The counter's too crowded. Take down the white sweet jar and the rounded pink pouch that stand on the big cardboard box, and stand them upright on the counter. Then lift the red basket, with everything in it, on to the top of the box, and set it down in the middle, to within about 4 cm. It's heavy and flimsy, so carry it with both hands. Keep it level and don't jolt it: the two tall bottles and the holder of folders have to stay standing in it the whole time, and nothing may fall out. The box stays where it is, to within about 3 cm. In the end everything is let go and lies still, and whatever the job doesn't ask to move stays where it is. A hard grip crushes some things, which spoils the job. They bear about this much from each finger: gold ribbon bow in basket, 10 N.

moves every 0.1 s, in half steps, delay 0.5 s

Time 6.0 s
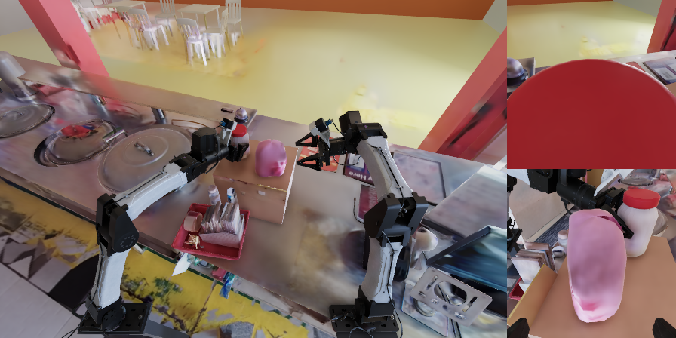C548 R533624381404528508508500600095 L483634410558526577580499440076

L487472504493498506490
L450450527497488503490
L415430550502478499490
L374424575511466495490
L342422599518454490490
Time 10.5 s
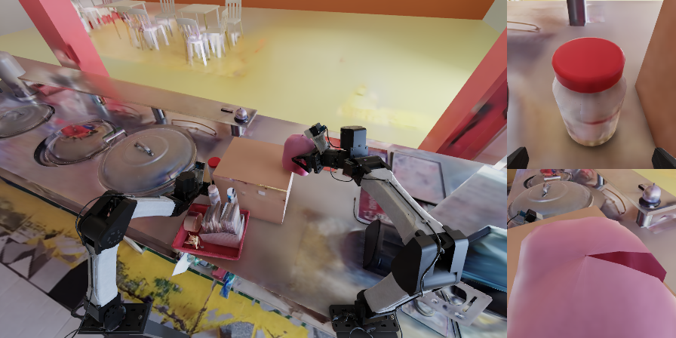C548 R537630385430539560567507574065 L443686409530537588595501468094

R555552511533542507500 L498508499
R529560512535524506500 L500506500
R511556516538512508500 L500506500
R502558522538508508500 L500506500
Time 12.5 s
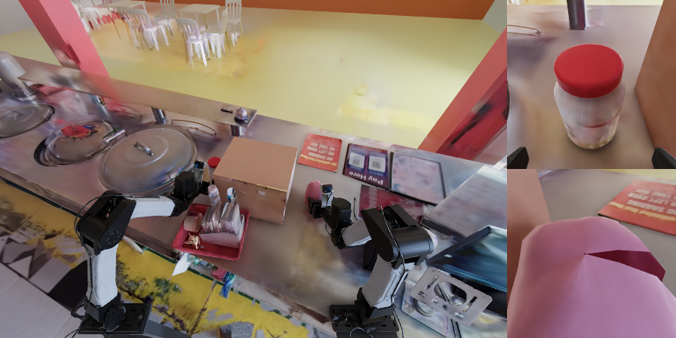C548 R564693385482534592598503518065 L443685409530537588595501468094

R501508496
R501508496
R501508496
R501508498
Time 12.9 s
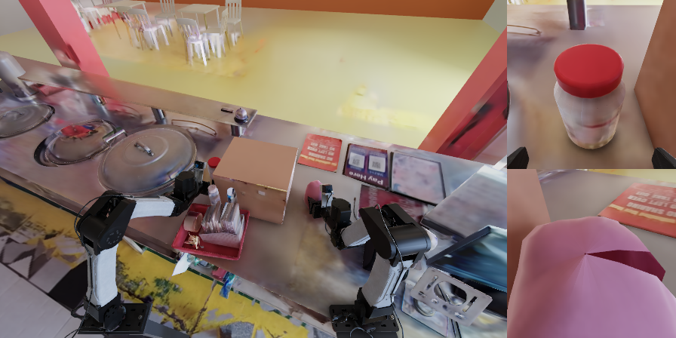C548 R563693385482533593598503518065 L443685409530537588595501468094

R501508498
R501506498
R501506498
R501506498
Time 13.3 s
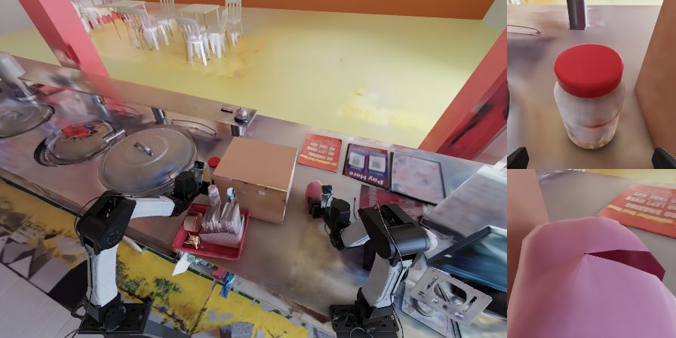C548 R564693385483532593599502517065 L443685409530537588595501468094

R501506498
R501506498
R501506498
R501506498
R501506498
R501506498
R499506498
R499506498
R499506498
R501506498
R501506498
R501508498496500501525 L495500489497500497495
R501510496496500499525 L491498478494500495495
R503498474496500499516 L483494457489498493490
R506464465506500500500 L474486439487498491490
R517442430506504500500 L467464422486498487490
R526426411507508502500 L464446415489500483490
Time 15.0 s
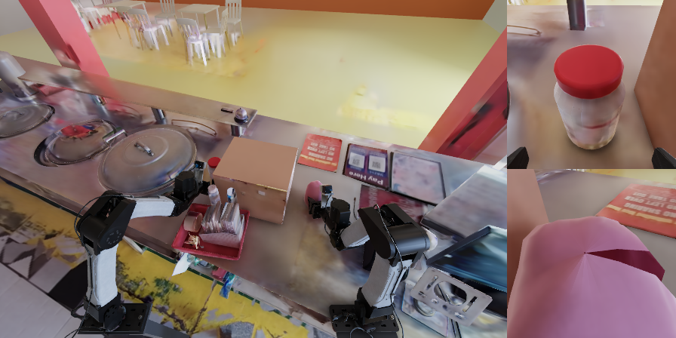C548 R564694385483533593599503517069 L443685409530536588595501468093

R505414405506514507500 L464448406486500481490
R485420406501520510500 L463460403484500482490
R437438421494522516500 L462478401480500481490
R409456433485524521500 L459490397476500482490
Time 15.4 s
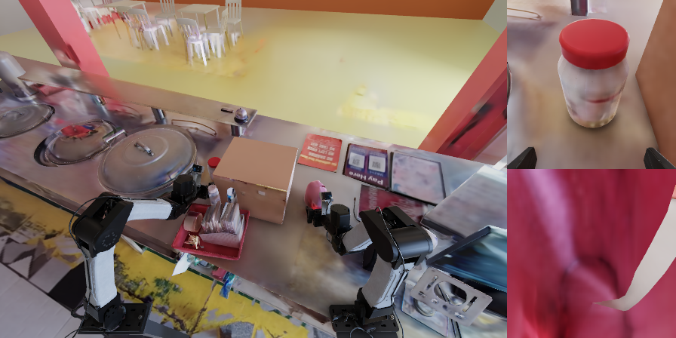C548 R565702376484547587599504516089 L441688403529542586595497469080

R393474440478526523500 L457500398473498481490
R386464452479528527500 L455504397473498479490
R379452459482530532500 L457516396472498477490
R375454458479530535500 L457524396470498477490
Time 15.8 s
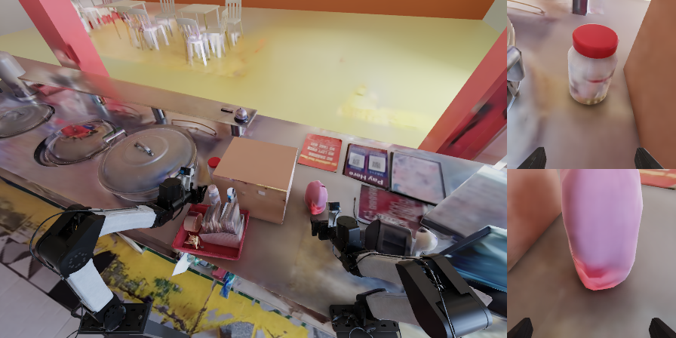C548 R565694359486548586599506513089 L437680392532543584595489470068

R369458453478528538500 L459532395470498477490
R362458451476526540500 L461536395468500478490
R356460449476524540500 L461538397468500478490
R349460449474524539500 L462536399470500477490
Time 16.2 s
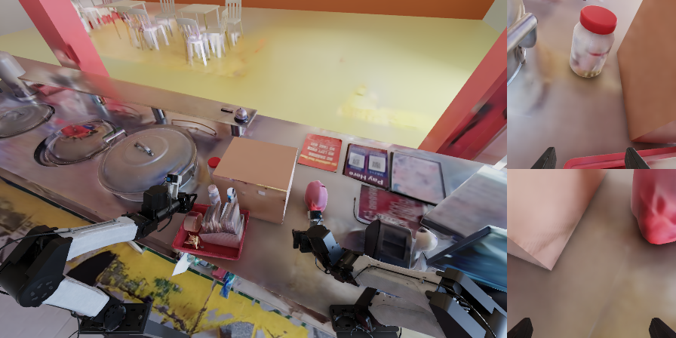C548 R545693345482561577598514511089 L431677377535548580593477473053

R349460449476520538500 L467534410473500481492
R349462449476516538500 L472532419477500484495
R372462461482510537500 L478524440484500488500
R390460472489506533500 L481522451487500491500
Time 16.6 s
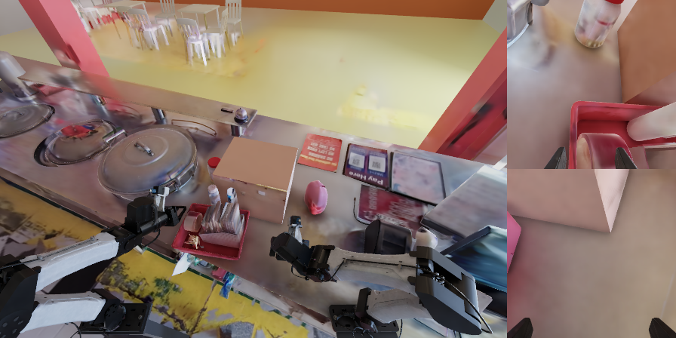C548 R521692332481574565597526500089 L423680361540554574590462479036

R424460489495504526500 L488518466490502495500
R444460500500502523500 L493516477493502498500
R458462506504500520500 L497516482
R459462508506500519500 L497514484
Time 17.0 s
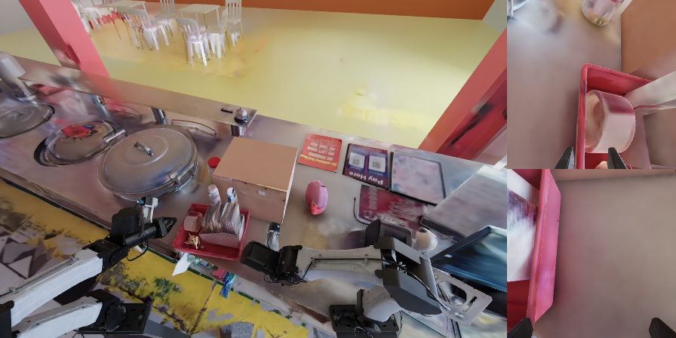C548 R500691322477580555593534488089 L418682350544556570586452485027

R459460508508498519500 L497514484
R457460509508498519500 L497514484
R461464509508498519500 L499510488
R469472507506498515500 L498504494
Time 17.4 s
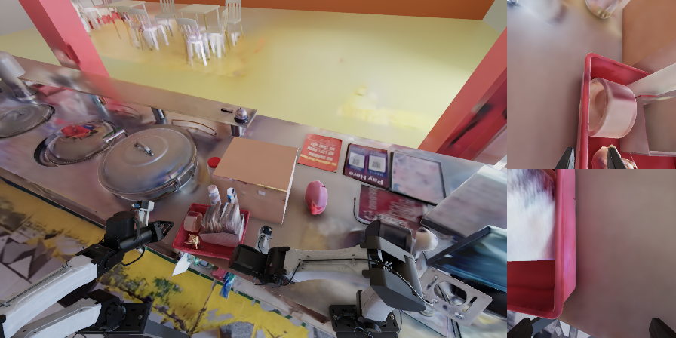C548 R493691319476583551591537483089 L416682346545557568585449487026

R483482505505498509500
R490488503
R496492501
R499494502
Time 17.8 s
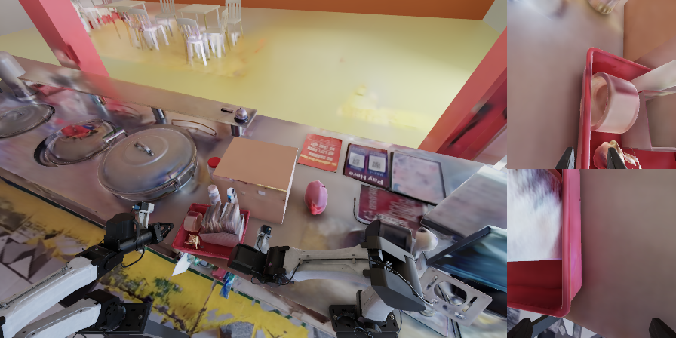C548 R491689319473582551590540483089 L416684345546558567585449487026

R501494502
R502496501
R502496501
R502496501
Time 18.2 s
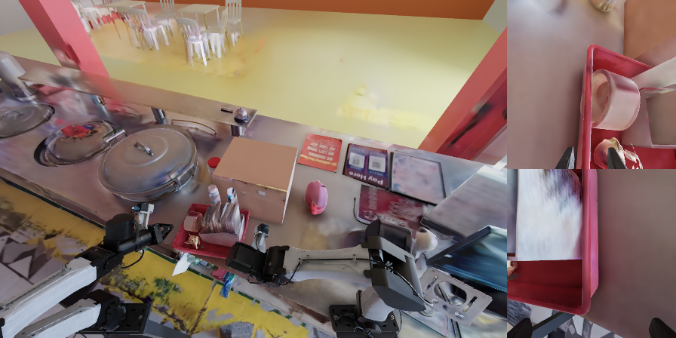C548 R488687320469579552588545484089 L416684344546558567585449487026

R502496501
R502498501
R502498501
hold
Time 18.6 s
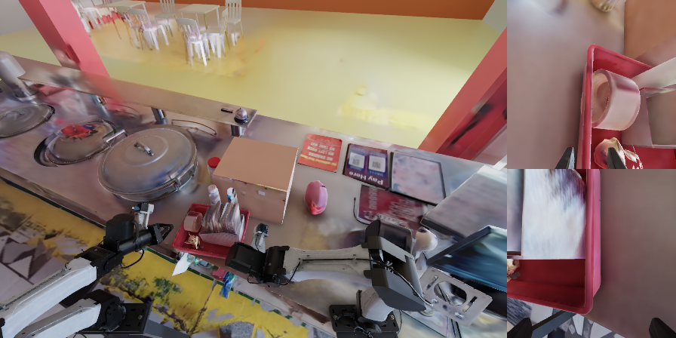C548 R488687320468579553588545485089 L416684344546558567585449487026

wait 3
R491510511501500502495 L506506507506498498500
R479524521501500504495 L514514511510498497500
R472540531501500502490 L520526511510498497500
R469560536498500501490 L522530512507498496500
R475566536497500497490 L520520513507496496500
R479560529496500499490 L519512513508494498500
R479548521496498501490 L517504514510494497500
R478542517496498501490 L515504514510494497500
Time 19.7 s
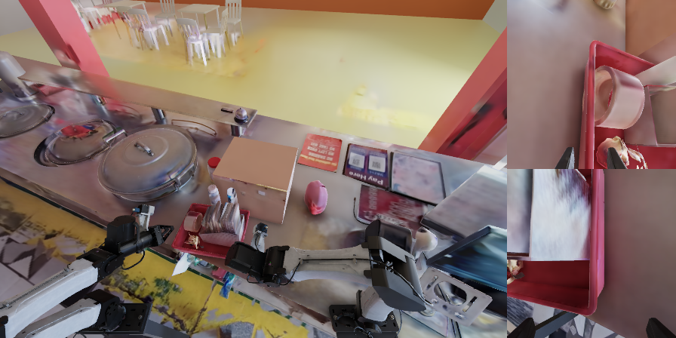C548 R487686321467578553587547486084 L416687344546558567585449486026

R482544516494498502490 L513514509506496498500
R484548515494498500490 L514518504502496499500
R491542511493498498490 L510510505
R491536505493498498490 L507500508
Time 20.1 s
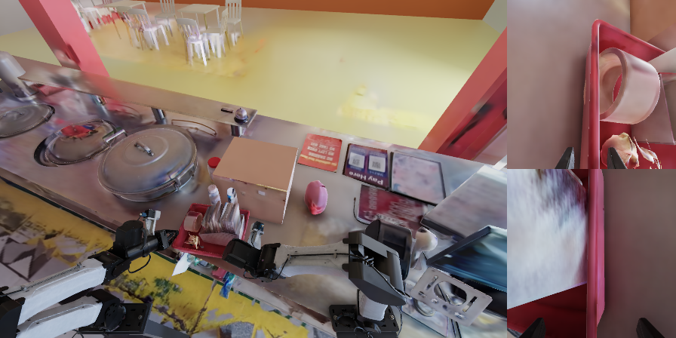C548 R484693326469578555588545485068 L419693343547559566585449486026

R492528500494498500490 L503492510506496498500
R494524500494498500490 L502494508
R496526499494498500490 L502496506
R496528499494498500490 L502498506
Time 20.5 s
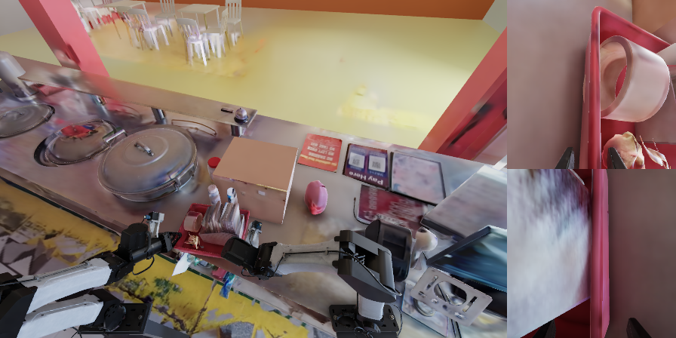C548 R483697329469578555588546485053 L421697342547560565585449486026

R498524499496498499490 L502498506
R499518498496500499493
R500508500
R502504499
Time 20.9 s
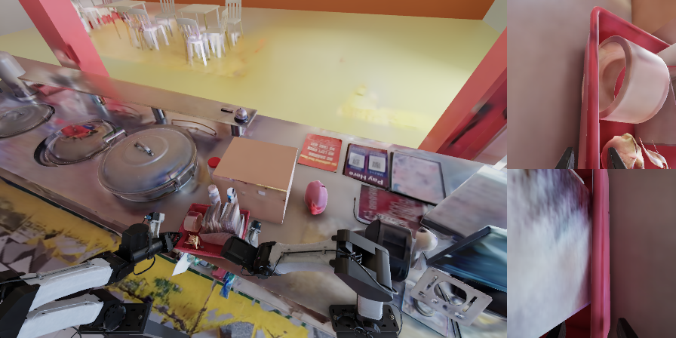C548 R482697329469578555588546485040 L421697343547559566585449486026

hold
hold
hold
R502502499500500500495 L500500500500500500495
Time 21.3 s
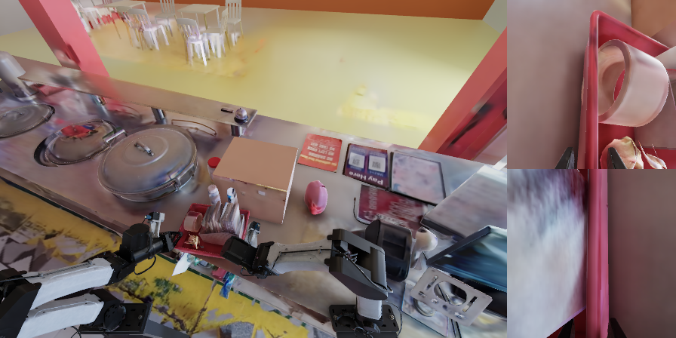C548 R482700329469579553588545485027 L422697343546558567585449486026

R502502499500500500495 L500500500500500500495
R502502499500500500492 L500500500500500500492
R502502499499500498492 L500500500500500500492
R502502499499500498492 L500500500500500500492
R502502499500500500493 L500500500500500500493
R500500500500500500494 L500500500500500500494
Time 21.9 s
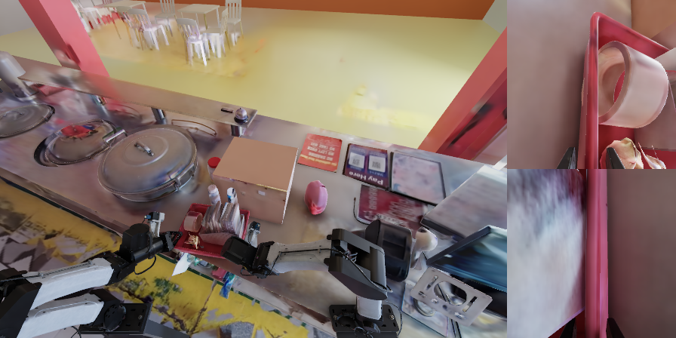C548 R481700329468579552588545485023 L422697344546558568585449486023

R498500501501500502495
R498500501501500502495
R498500501501502502495
R498500501501502502506
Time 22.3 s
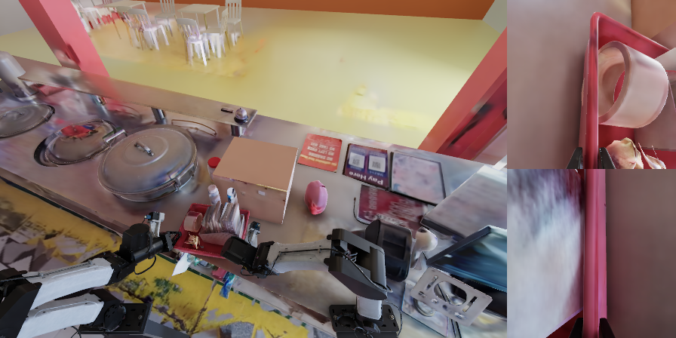C548 R482700329469580552588545485013 L422697344546558568585449486012

L499502498
hold
R500498500 L502500499
R501498498501504502500 L502500499498502501500
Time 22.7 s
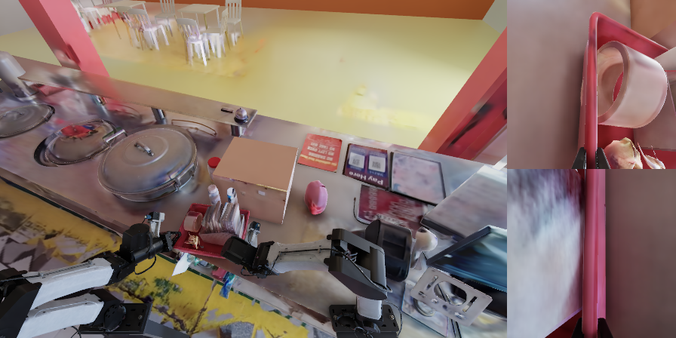C548 R482701329469580552589544485011 L422697344546558568585449486008

R503498497 L504498499
R503498497501506502500 L504498499
R510498497501508502500 L508498500499504498500
R513498494501510502500 L513498500
R519498488501514502500 L520498498499508498500
R524498482501516502500 L527496498499510498500
R532498476500518500500 L534496496498514499500
R541498469498518499500 L542496494498516499500
R546498464497520497500 L547498490497520497500
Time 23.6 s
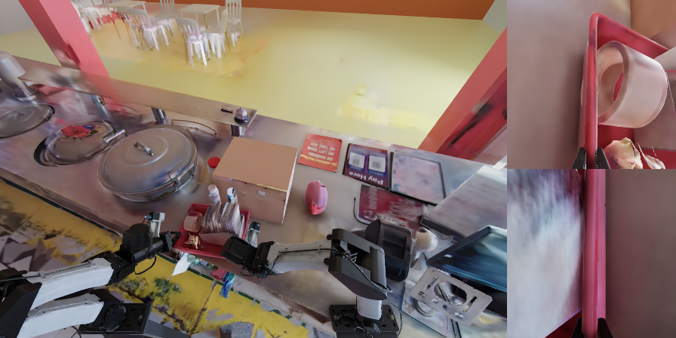C548 R482701329469580552589544485011 L422697344546558568585449486008

R549498461495520497500 L553498489497520497500
R552498457495520497500 L555498488497520497500
R555498454495518497500 L559498487495522497500
R555498454493518498500 L558498485494520495500
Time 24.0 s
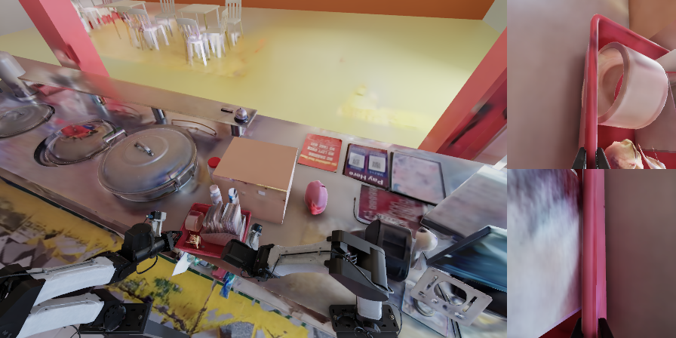C548 R483701328470578555587546482012 L423697344546557568585450484008

R553498455493516496500 L558498485494520495500
R552498456493514496500 L556498484494518495500
R552498457494512495500 L556498484494516495500
R551498460494510495500 L553498482494514495500
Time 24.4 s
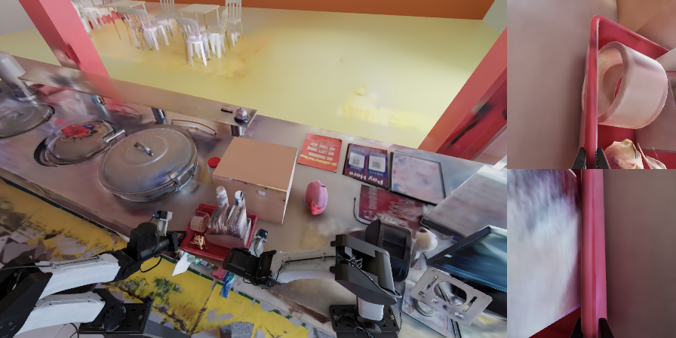C548 R487700324474577558585547475012 L429697344550557565585451479008

R547498463494508495500 L551500483494512495500
R544498466493506496500 L545500483494510495500
R541498469493504496500 L540500482493510496500
R536496473493502498500 L536500481493508496500
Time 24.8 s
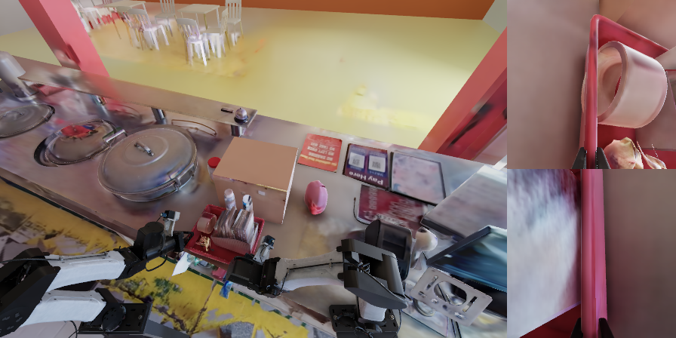C548 R492700320478577560583547470012 L434697344553557562583451474008

R532498476495500497500 L532500482493508496500
R529498479494500495500 L527500486493508496500
R523496481494500495500 L523500487493508496500
R520496484494500495500 L520500490493506496500
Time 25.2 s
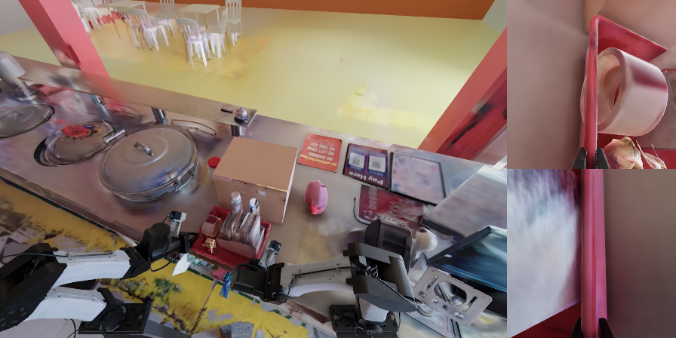C548 R497700316480577561582547467012 L441697342556557560582452470008

R520496484494500495500 L520500490493506496500
R520496484494500495500 L520500490493506496500
R520498484494500495500 L520500490493506496500
R518498484494500495500 L517500489493506496500
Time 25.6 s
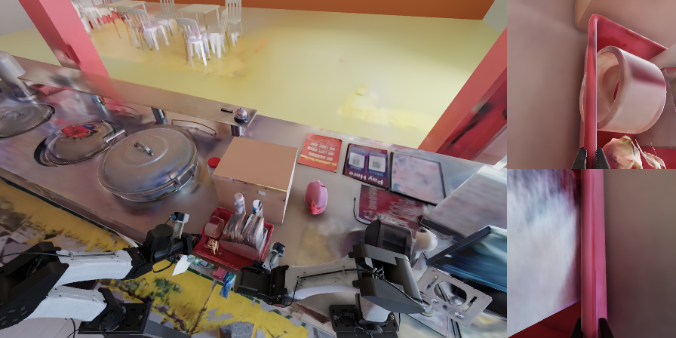C548 R499700314480577561582547467012 L443697341557557559582451469007

R515496487495500497500 L516500489493506496500
R510496491 L508500493495504497500
R507498494 L505502496
R501496498 L501502498
R498496499 L498502501
R496496501
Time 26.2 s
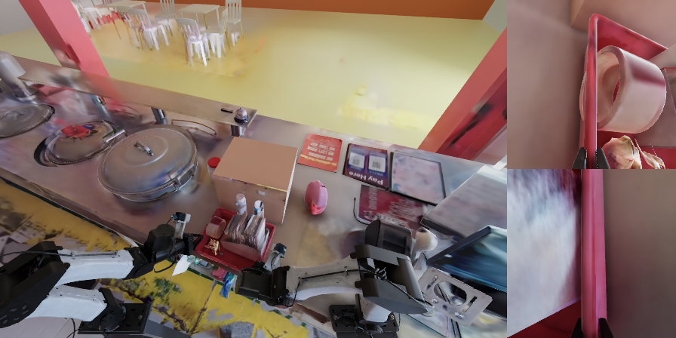C548 R501700313481578560582546466012 L445697340558557558581451468008

R496496501
R496496501
R496496501
R496496501
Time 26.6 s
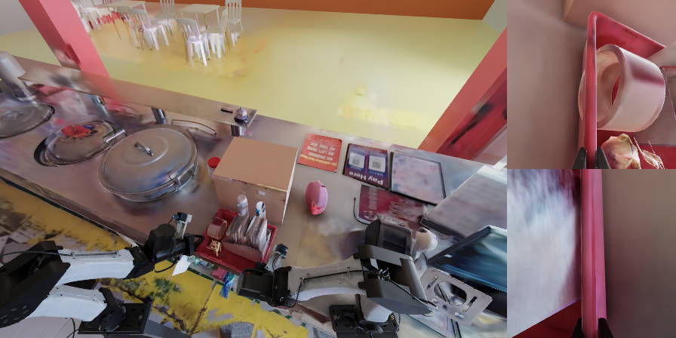C548 R502700312482579559582545465012 L446697339559558556580449468008

R496498501
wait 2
R502498501499500498514
R506500500501500496514
R517486489500502494510
R529478479502502491500
R526462469503496495500
R519450465504492499500
R518454505503484512500
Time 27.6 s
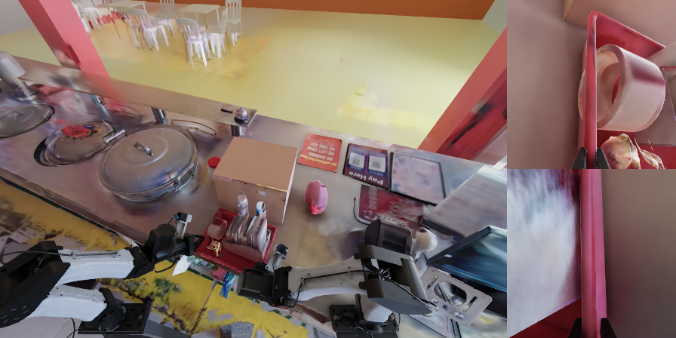C548 R502700312481579558581546464020 L446697339560558556580449468008

R519466544502476522500
R533484584502474529500
R528492602503470532500
R520498604506468534500
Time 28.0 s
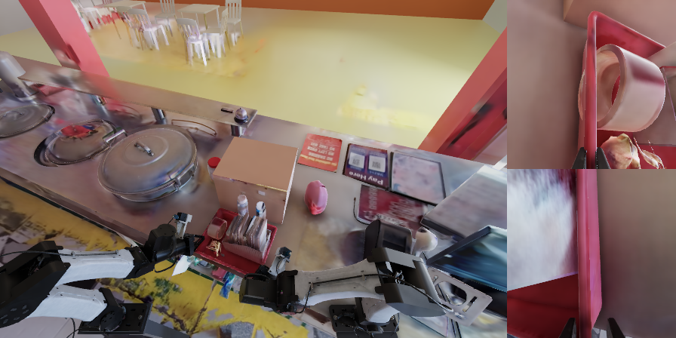C548 R503695307479580557581547465025 L446697339560558556580449468008

R514498604508468533500
R508502598510472526500
R502506593512478519500
R496514578509484510500
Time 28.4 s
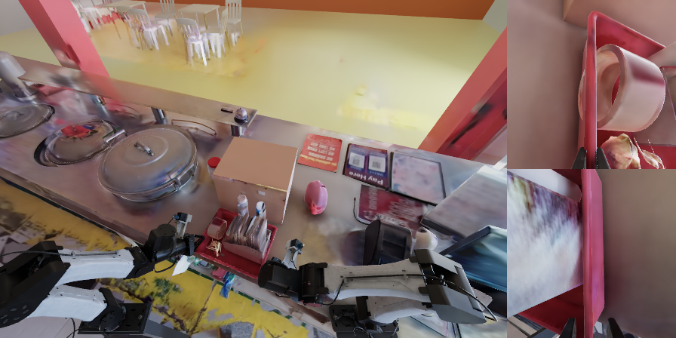C548 R511689313465577553575557467025 L446697339560558556580449468008

R498530565506490500500
R496524543505492496500
R492508529508494498500
R490494524511494501500
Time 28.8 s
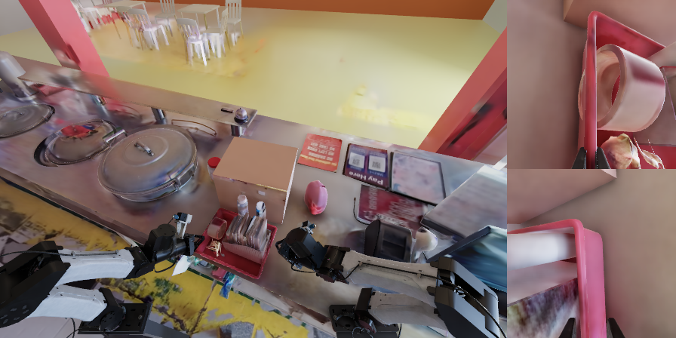C548 R519691330452572551567567468025 L446697339560558556580449468008

R490492524511496501500
R492494523510496499500
R494496523510496499500
R496496520508498498500
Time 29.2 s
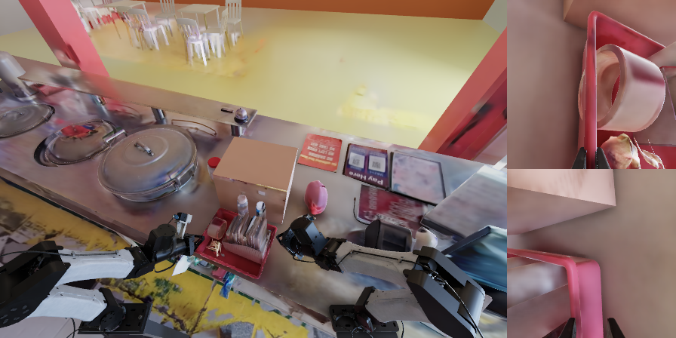C548 R520695337450572548567568468025 L446697339560558556580449468008

R496494514
R496494507
R501498504
R502504501
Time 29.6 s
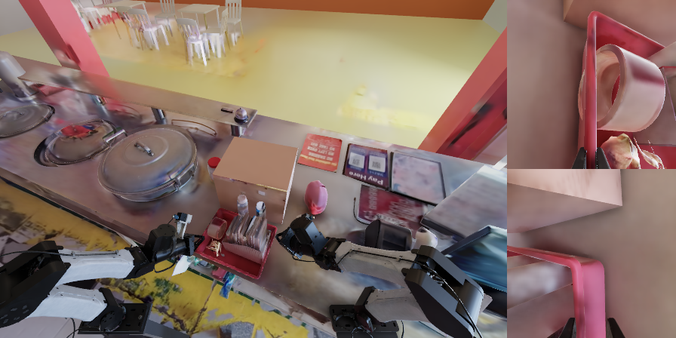C548 R519695338449571549567568470025 L446697339560558556580449468008

R504504499
R504504499
hold
hold
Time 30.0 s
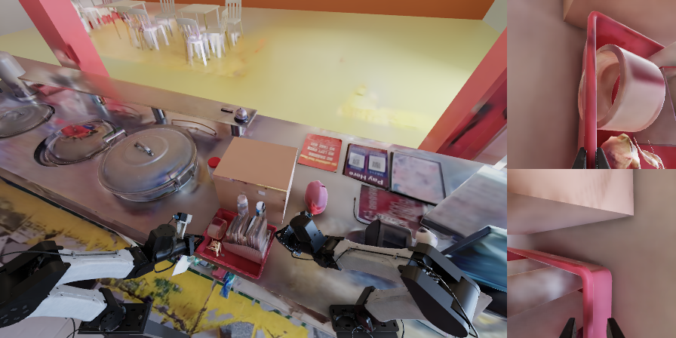C548 R518694340448569550567569474025 L446697339560558556580449468008

hold
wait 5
R496504507499500502500
R492506515499498502500
R487512519
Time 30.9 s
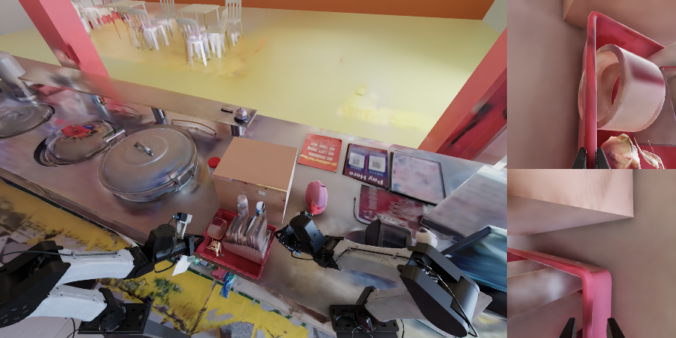C548 R519694340449569551567569474025 L446697339560558556580449468008

R479508521
R474504518504496507500
R472502519504496507500
R473508516504494505500
R474516512501494502500
R482516503
R487510498
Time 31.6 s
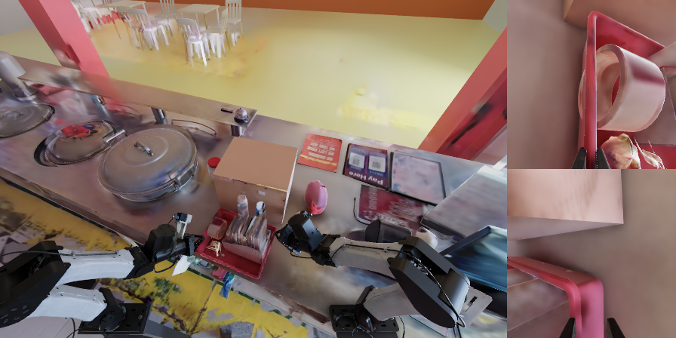C548 R519697342451571550568567471025 L446697339559558556580449468008

R491504497
R493504496
R493504496
R493504496
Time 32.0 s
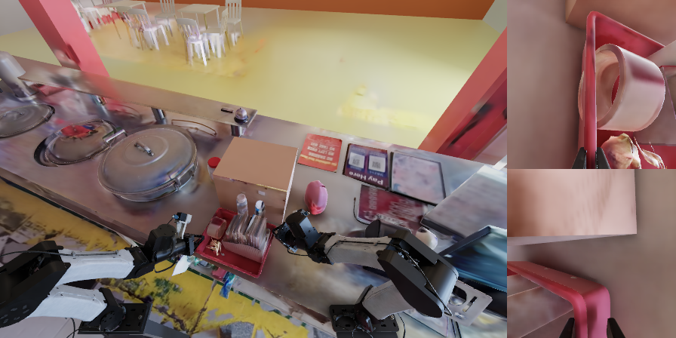C548 R517699345450570551567569472025 L446697340559558557580449468008

R493504496
R495502497
R495502497
R497500497
hold
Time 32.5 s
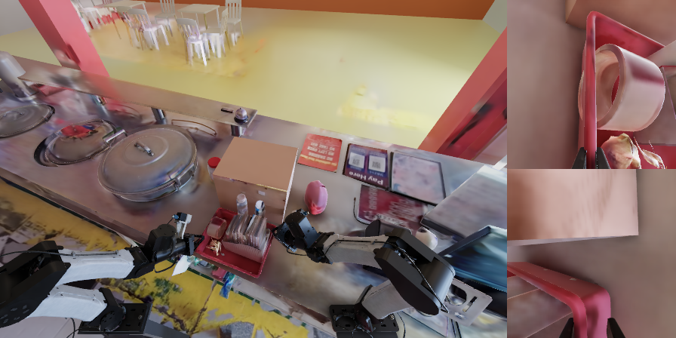C548 R516699345450570551567569472025 L446697340559558557580449468008

hold
R496498501
R493498504501498502500
R493498504
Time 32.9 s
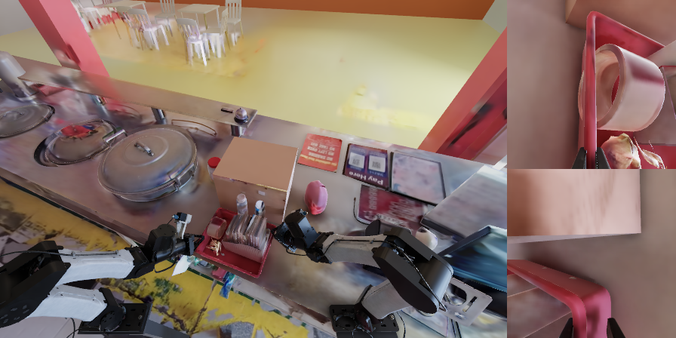C548 R516700345449570550567569473025 L446697340559558557580449468008

R493496506
R495494506
R496494507
R497496505
R499496504
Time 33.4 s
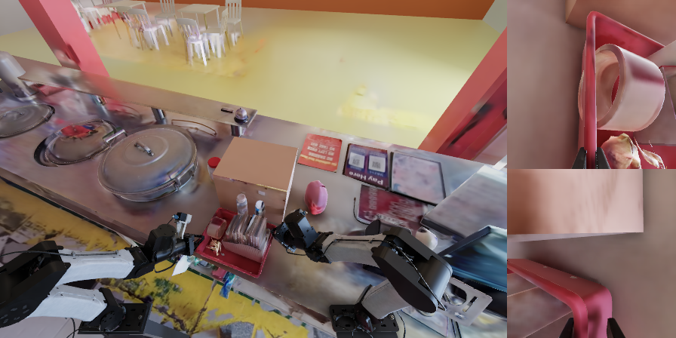C548 R515700345448570549567569473025 L446697340559558557580449468008

R499494504
R498494507
R497494505
R499494504
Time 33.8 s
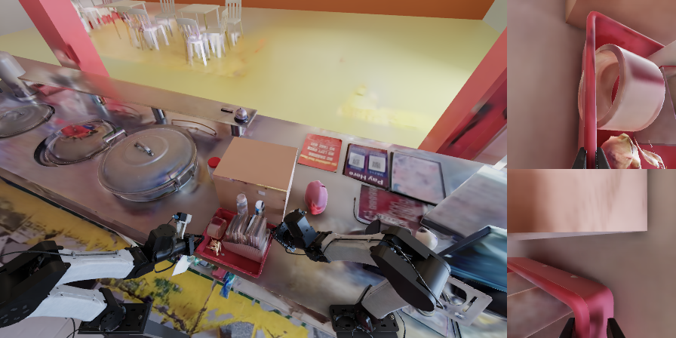C548 R515700345448570549568569473025 L446697340559558557580449468008

R501496504
R501496504
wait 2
R498498501500500500495 L501500498498502499495
R500498500500500500495 L501500498498502499495
R500498500500500500490 L503500497498502499495
R500500500500500500490 L503500495498502499505
R500500500500500500491 L503500495
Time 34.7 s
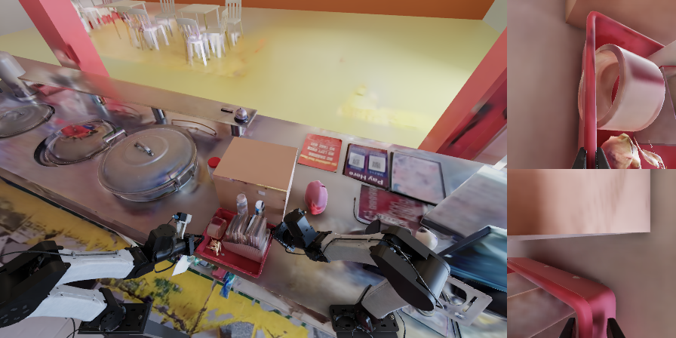C548 R514700346448570549567569474025 L446697340559558557580449468008

R500498500500500500492 L503500497
R500500500500500500495 L503500497
R500500500499500502495 L503500495
R500500500498500501505 L503500495
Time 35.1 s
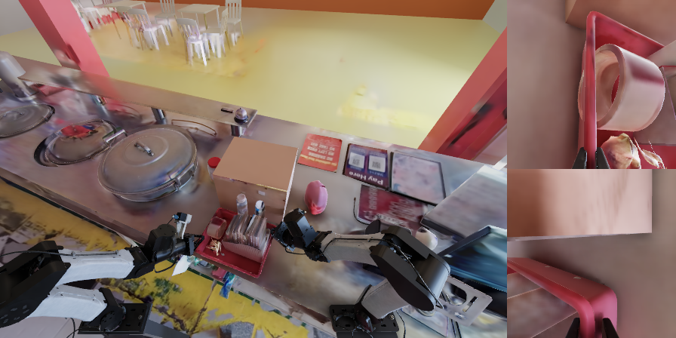C548 R514699346448570549567569474017 L446697340559558557580449468007

L501502496
R502498499 L501500496
R502496499 L501498496496502501500
R499492498 L500494494
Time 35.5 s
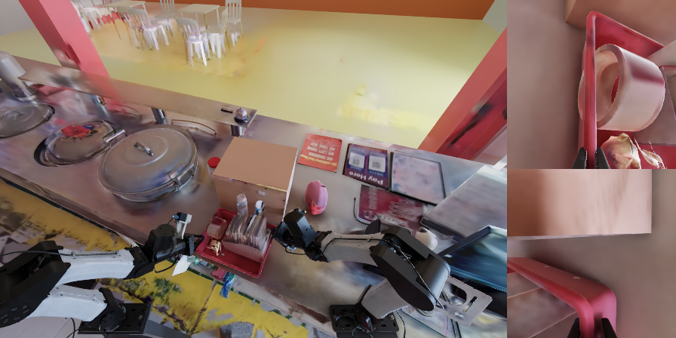C548 R514699346448570549568569474016 L446697340559558557580449468007

R499488498 L500492494
R498480501 L503482495
R496472501 L504474499501502498500
R497472503 L504474501
R497472505504502505500 L506476505
R497472509506504507500 L506476507505498494500
R497472509506504507500 L505474509505498494500
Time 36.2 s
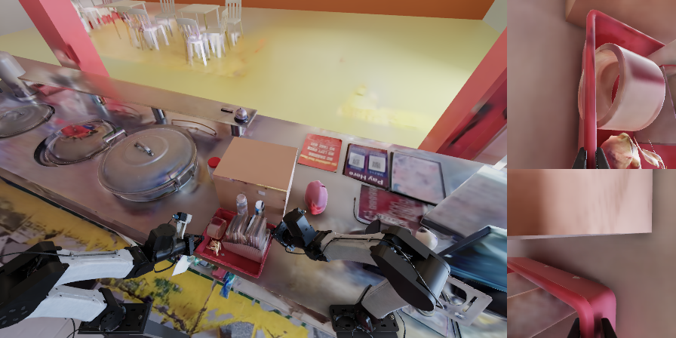C548 R514699345448570548568568474016 L446697339559559556580450468007

R497472511506504507500 L505474511507498494500
R497472511506504507500 L505474511507498494500
R497472511508506506500 L507474510507498496500
R496474516508506506500 L506476513507498496500
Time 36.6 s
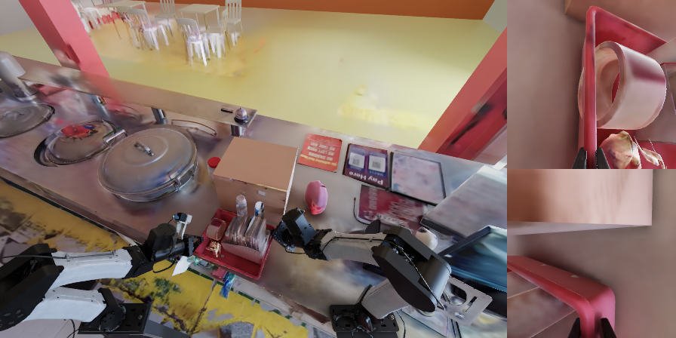C548 R514699344448572546570567473015 L445697338559561554581450468007

R497474518510506505500 L504476513507496496500
R496474520510506505500 L505478515509496495500
R496476522510506505500 L505478515509496495500
R496476522510504505500 L505478515509496495500
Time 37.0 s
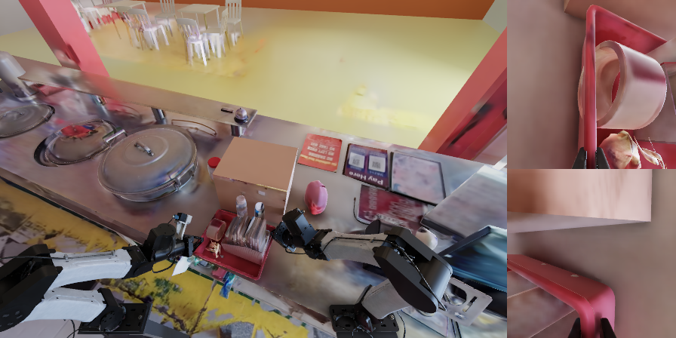C548 R514699343448573544570566473015 L445696337559561553580450468007

R496478520510504505500 L505480515509496495500
R496478520510504505500 L506480513509498495500
R495480518510504505500 L506482513509498495500
R495482518508504506500 L505484511507498496500
